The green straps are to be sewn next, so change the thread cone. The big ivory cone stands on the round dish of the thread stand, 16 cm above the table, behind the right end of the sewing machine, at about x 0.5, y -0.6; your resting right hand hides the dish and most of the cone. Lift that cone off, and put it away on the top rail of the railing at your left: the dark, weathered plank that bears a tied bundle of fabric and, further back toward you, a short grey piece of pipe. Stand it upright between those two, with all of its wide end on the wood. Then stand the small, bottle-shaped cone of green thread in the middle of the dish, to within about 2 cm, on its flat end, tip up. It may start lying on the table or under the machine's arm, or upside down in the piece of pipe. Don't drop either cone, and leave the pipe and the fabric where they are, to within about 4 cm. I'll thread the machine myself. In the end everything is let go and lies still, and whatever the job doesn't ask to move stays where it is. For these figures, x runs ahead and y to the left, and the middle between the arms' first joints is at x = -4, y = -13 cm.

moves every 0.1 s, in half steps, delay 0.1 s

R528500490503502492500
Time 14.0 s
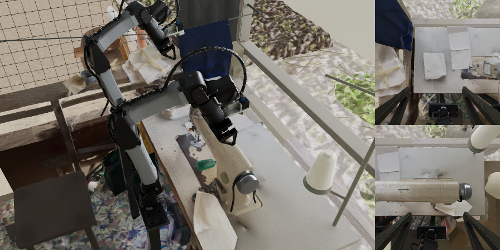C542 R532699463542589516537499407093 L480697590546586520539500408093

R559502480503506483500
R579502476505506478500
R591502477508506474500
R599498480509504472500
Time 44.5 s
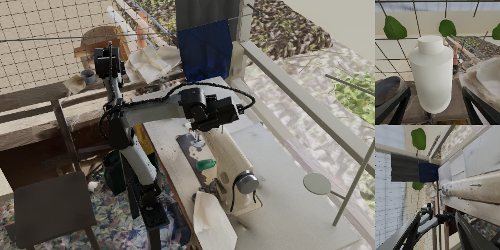C542 R519689488515542589514589456065 L398743639467522592594500534093

L503500477
L503504477497498499500
L503496477
L507484477502500499500
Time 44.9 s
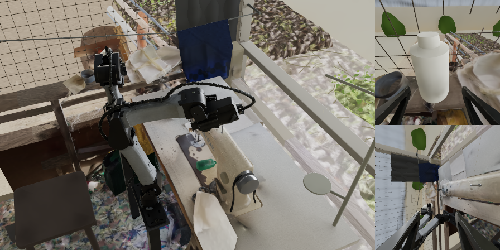C542 R519689488515542589514589456065 L400743635467526591594500534093

L512482477
L507488482
L500494489
L493502494
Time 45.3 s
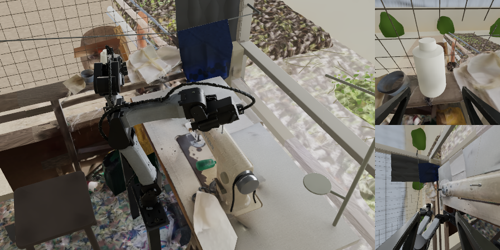C542 R519689488515542589514589456065 L402741633469526591595500532093

L492496497
L493490499507496501500
L494488501507496501500
L494486501509496500500
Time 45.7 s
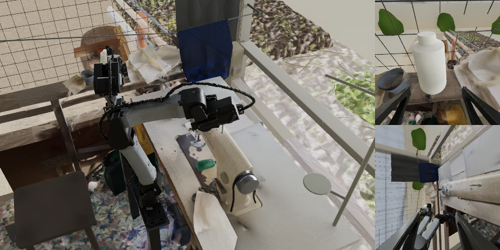C542 R519689488515542589514589456065 L402742632469529591595500532093

L494488501507498501500
L496488502507498501500
L499492503
L501494502
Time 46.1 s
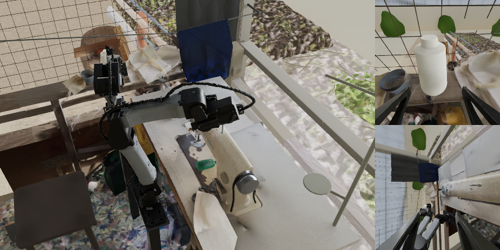C542 R519689488515542589514589456065 L401741632468526591594500533093

hold
hold
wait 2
L510496493497504499500
L518488487497506499500
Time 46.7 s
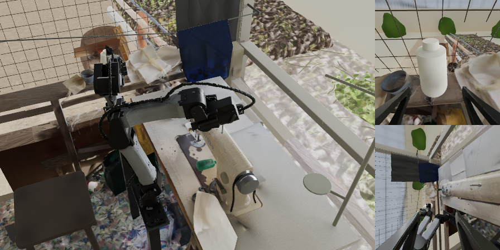C542 R519689488515542589514589456065 L401740632467525591594500534093

L538474483497514499500
L556466484497520499500
L570464484496526500500
L575462486494530501500
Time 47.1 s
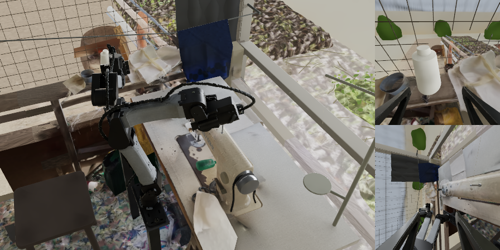C542 R519689488515542589514589456065 L407735630475522594597499526093

L577462486494530501500
L554476489492522501500
L558484483492524501500
L564482476494526501500
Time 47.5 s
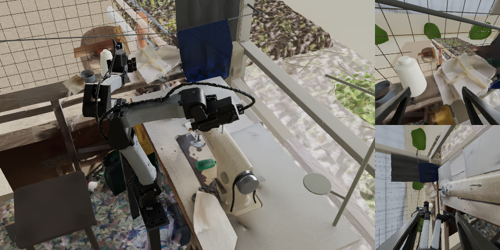C542 R519689488515542589514589456065 L419728628489520597599498511093

L579470471498532501500
L556472479498524501500
L550474475498520501500
L557476470496522500500
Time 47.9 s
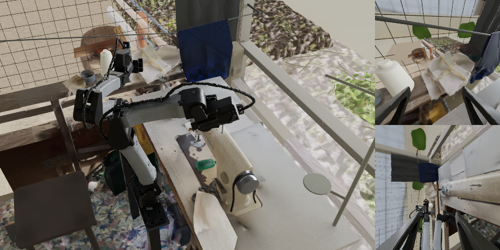C542 R519689488515542589514589456065 L430725625505521598600499496093

L576468464497530499500
L551472473499522498500
L546476471500520500500
L553478468499522498500
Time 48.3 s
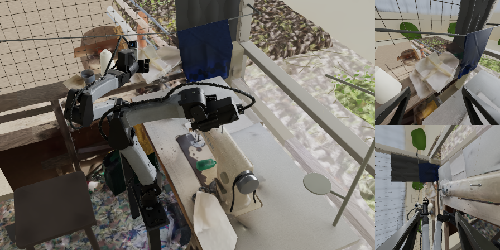C542 R519689488515542589514589456065 L441722620519521596598498481093

L572470459499530498500
L549470472501520497500
L543470468501518497500
L547472464499520498500
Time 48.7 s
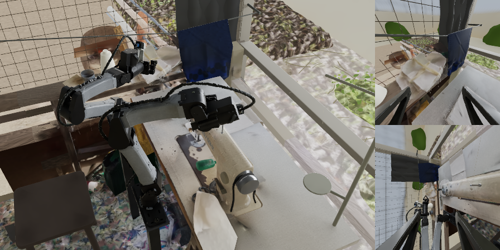C542 R519689488515542589514589456065 L451720615534521592594498466093

L562468453501528497500
L562462446501530497500
L556466444501530497500
L551468447499528498500
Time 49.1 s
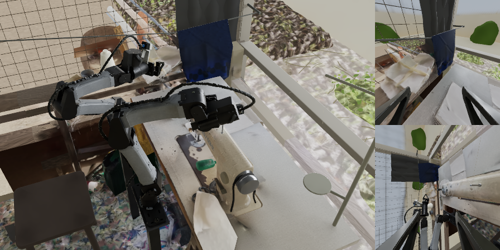C542 R519689488515542589514589456065 L462717608549520585587497450093

L547470442499528498492
L547470438499530498492
L545472438500530500484
L541472436498528501484
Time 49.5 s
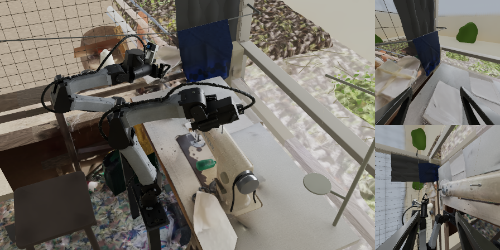C542 R519689488515542589514589456065 L472714597565519574575496434083

L538472433498528501484
L538474433498528501492
L532476433498528501500
L530476430499528503500
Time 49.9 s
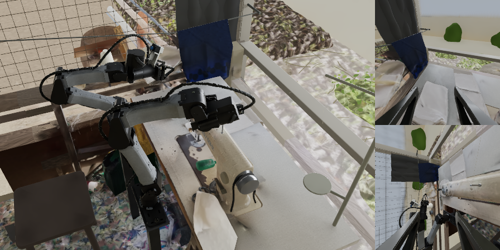C542 R519689488515542589514589456065 L479710586578519560562495421065

L529474428501530502500
L526474425501530502500
L524474426501528502500
L525472423498528501500
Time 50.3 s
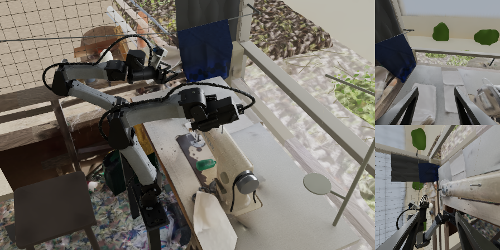C542 R519689488515542589514589456065 L485708572588519544546496411065

L524472421498528501500
L522474422498528501500
L520474421500528500500
L513476446500518500500
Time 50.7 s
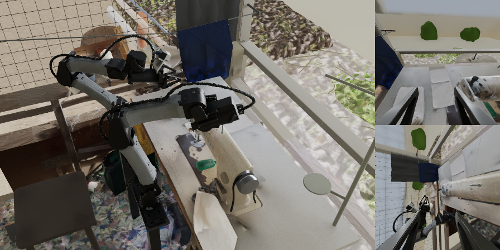C542 R519689488515542589514589456065 L490705558594520527528496404065

L514476443499518498500
L515474436498518496500
L519472419497524497500
L515472441497518497500
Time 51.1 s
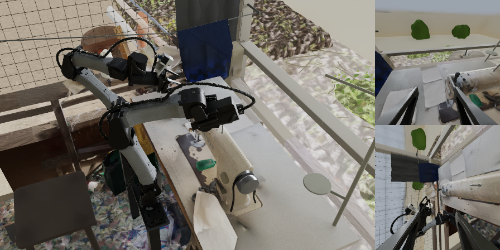C542 R519689488515542589514589456065 L493705547596522515516497401065

L514472443496514495500
L513474435496514495500
L515476415495518498500
L514476437495514498500
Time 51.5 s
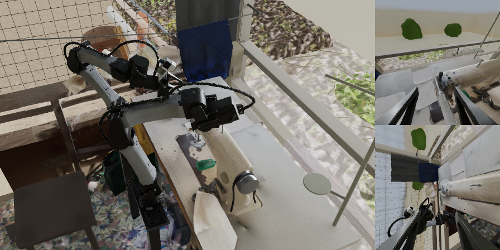C542 R519689488515542589514589456065 L495705536597523504505498400065

L510482443495508498500
L507486438495506498500
L506490421495508498500
L507482442494504496500
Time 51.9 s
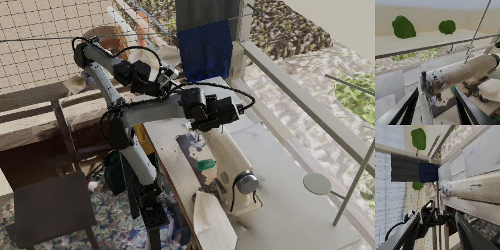C542 R519689488515542589514589456065 L497707524596526497497498400065

L505498447494496501500
L500508445495492502500
L498510431495492502500
L500504456494492501500
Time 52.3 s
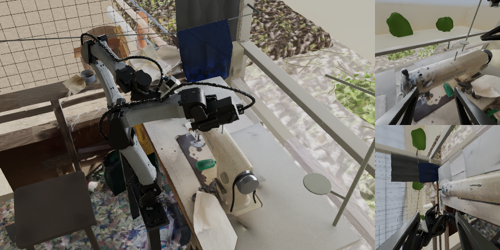C542 R519689488515542589514589456065 L497711512595530494494499400065

L502516466494488501500
L502522466494486501500
L505534456496486502500
L505548456496486502500
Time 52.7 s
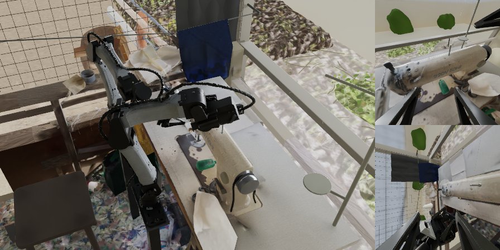C542 R519689488515542589514589456065 L497718504594533497497500400065

L508550464496486500500
L508540473494486496500
L510548478494488496500
L510558483496488495500
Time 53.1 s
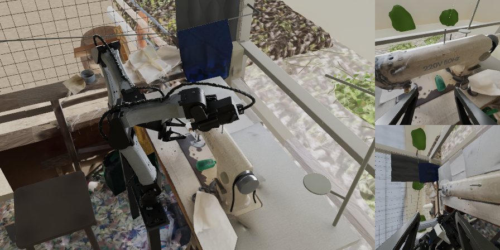C542 R519689488515542589514589456065 L497728498594535502502500400065

L509554490498490496500
L508564492501490497500
L508566494498490496500
L507552497498492496500
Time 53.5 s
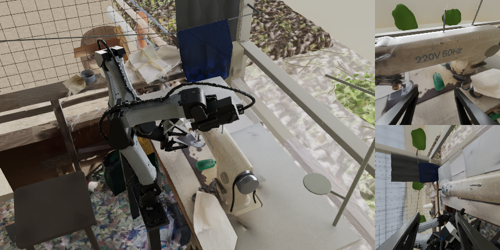C542 R519689488515542589514589456065 L499739495594534505506500400065

L508560499500492496500
L510562498499492494500
L510550498500492496500
L509556500501492497500
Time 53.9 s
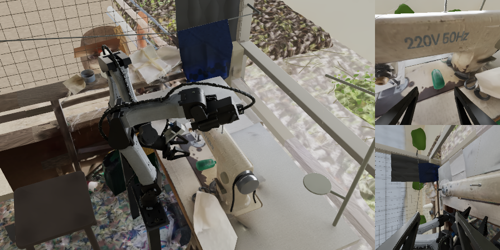C542 R519689488515542589514589456065 L500750495594534508508500400065

L509544500498492495500
L509550500500492496500
L506540504503494497500
L504530505503494497500
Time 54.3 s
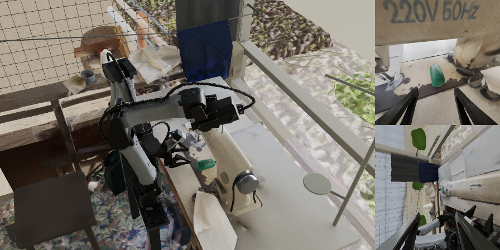C542 R519689488515542589514589456065 L501758494594533510510500401065

L504524505501494497500
L504528505504494498500
L503530507504496498500
L502526505504496498500
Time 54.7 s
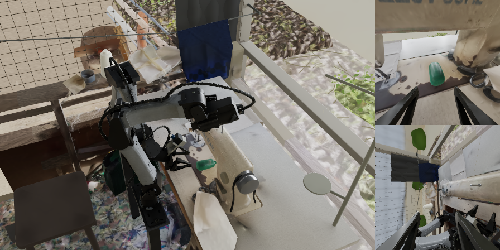C542 R519689488515542589514589456065 L502762493594532510511498401065

L502522505504496498500
L503524507506494499500
L503524507506494499500
L503520507506496499500
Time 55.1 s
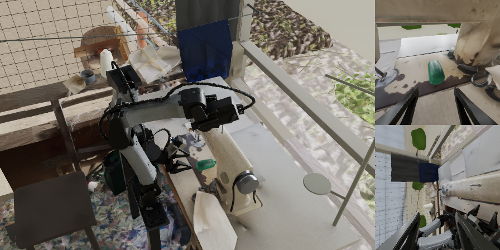C542 R519689488515542589514589456065 L502765493594531511512498401065

L502512505504496500500
L502506505504496500500
L503506507507496501500
L502506505507496501500
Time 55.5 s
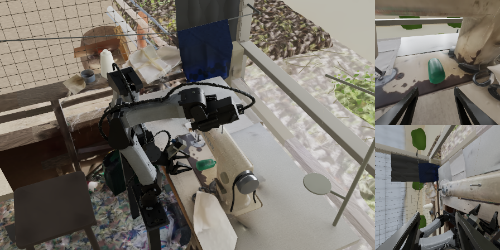C542 R519689488515542589514589456065 L502766493594531511512498401065

L502506505507496501500
L502506505507496501500
L501506506
L501504506
L500502504
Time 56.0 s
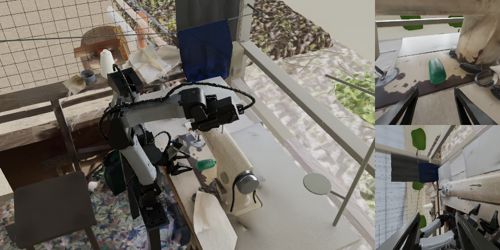C542 R519689488515542589514589456065 L502767493594531513514500401065

hold
hold
hold
hold
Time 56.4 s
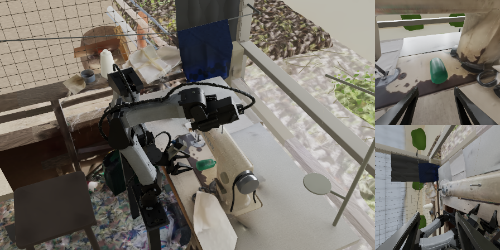C542 R519689488515542589514589456065 L502767494594531514514501401065

L517506499497494499500
L536514497498486501500
L544520500500486500500
L542522506501488502500
L532520512503494501500
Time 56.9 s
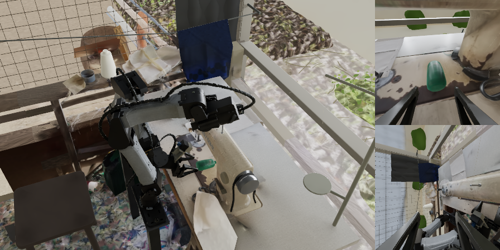C542 R519689488515542589514589456065 L508769493593531519520500402065

L531516510
L529514507
L532510499
L523506492497506499495
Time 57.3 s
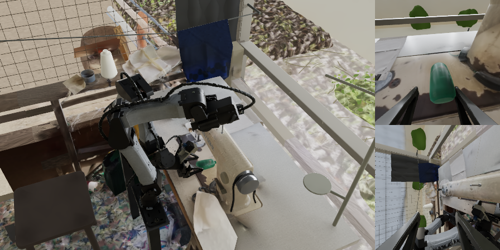C542 R519689488515542589514589456065 L513772497592531524525502403065

L513502485498508501495
L506500484498508501490
L503500483498508501490
L502500486498508501490
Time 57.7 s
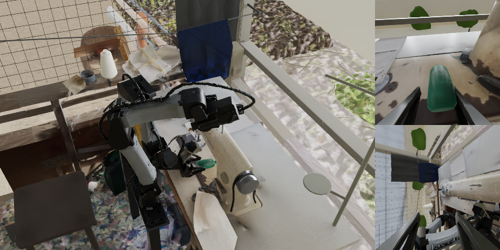C542 R519689488515542589514589456065 L515772497592530525525501403055

L501502487498508501490
L500502489498506501490
L499504494499504503490
L498504496501502502490
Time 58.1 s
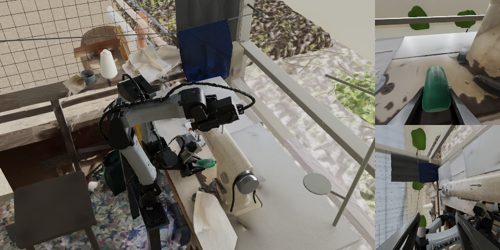C542 R519689488515542589514589456065 L516772496593530522523500403042

L499504498501502502495
L499504498501502502495
L481484496499502503495
L461464491501502502505
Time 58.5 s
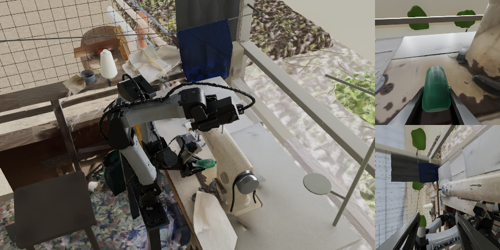C542 R519689488515542589514589456065 L516772496593531522523501403041

L436436485500514500500
L420410478498526495500
L423382479495530489500
L434370479495534485500
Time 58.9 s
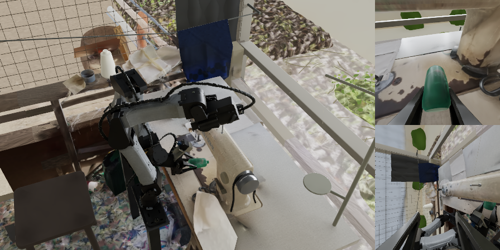C542 R519689488515542589514589456065 L506766493594532512512503401041

L451356484499530478500
L464352492504524474500
L478346499509518472500
L483346505513514470500
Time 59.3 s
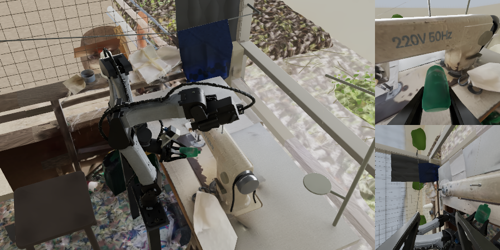C542 R519689488515542589514589456065 L498746490597524497496502400041

L491346515515514469500
L499348522517514469500
L517356534518518468500
L536362546520522465500
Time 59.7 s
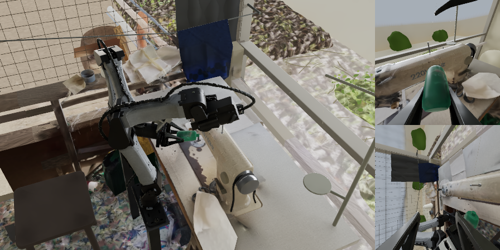C542 R519689488515542589514589456065 L497724491599510489488510401041

L549392551519526470500
L550418543518530472500
L543442529514532478500
L526456510510530483500
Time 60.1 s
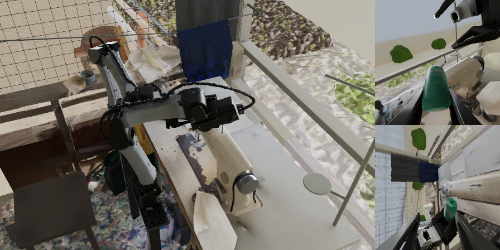C542 R519689488515542589514589456065 L508710501599500483483521404041

L518458505506528484500
L513454505502526484500
L513452510499522483500
L509450511497518484500
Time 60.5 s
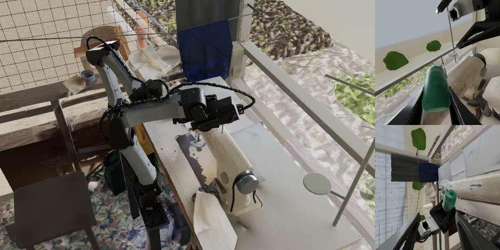C542 R519689488515542589514589456065 L513709504596500472473528408041

L505448507497516484500
L504446505495514483500
L505446507495512483500
L505444507493510484500
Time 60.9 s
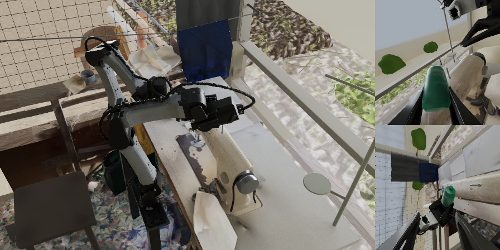C542 R519689488515542589514589456065 L516709506594499466468530410041

L508442508493508484500
L506444504493508484500
L503446503493506484500
L500452500494504485500
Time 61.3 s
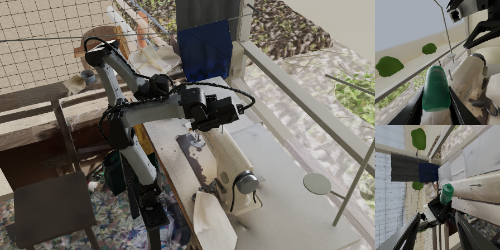C542 R519689488515542589514589456065 L518708507593498463465531411041

L498452501494502485500
L499452503492500486500
L499450503492500486500
L500456504492500488500
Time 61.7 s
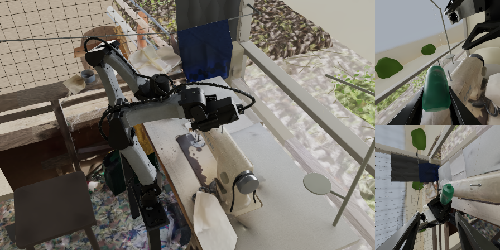C542 R519689488515542589514589456065 L518707507592497462464531412041

L497468503494500492500
L495480504496500495500
L495488502
L496492502
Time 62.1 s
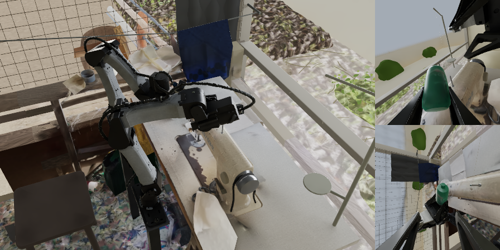C542 R519689488515542589514589456065 L518703507592492462466530411041

L498496501
hold
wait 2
R502506510
R506514519501498502500
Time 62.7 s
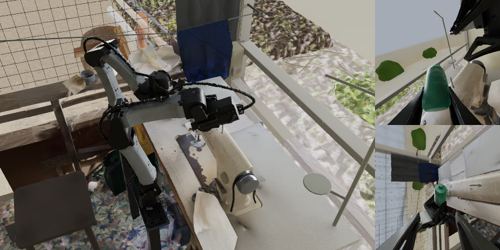C542 R519689488515542589513589456065 L518702507592491462466530411041

R510522528
R511524535500496500500
R514520536
R515516535
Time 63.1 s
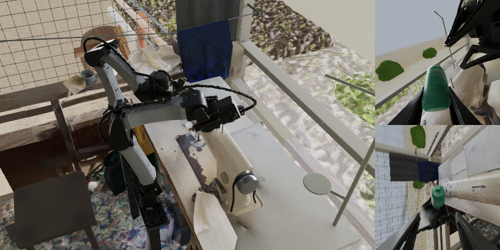C542 R520693492512542590512589456065 L518702507592491462466530411041

R516516537498500496500
R515514539
R517512538
R517512534500504496500
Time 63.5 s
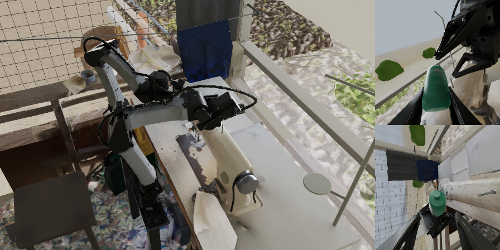C542 R521697498509543590512589456065 L518702507592491462466530411041

R517508528500506496500
R514504522499506494500
R511500519501504493500
R511500519501504493500
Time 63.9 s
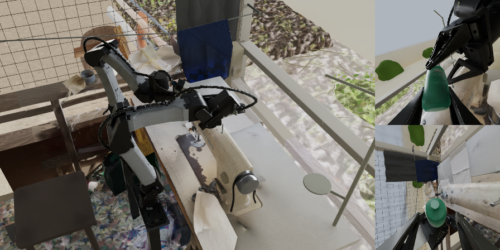C542 R522699503510543590511589456065 L518702507592492462466530411041

R508502518501502493500
R509502520499502494500
R507500516499502494500
R507498510500502496495
